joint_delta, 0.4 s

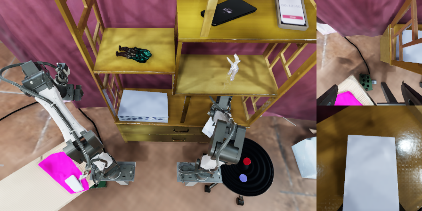R joints -17 88 41 -10 11 14, 328 -351 38, 46 -32 -83, -57 -82 1, 50. L joints 40 89 111 -89 19 37, 275 381 311, 49 -1 -87, -1 -100 0, 92. Camera -163 -16 983, 49 1 -87, 2 -100 -1

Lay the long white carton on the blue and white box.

R501494503501501501496
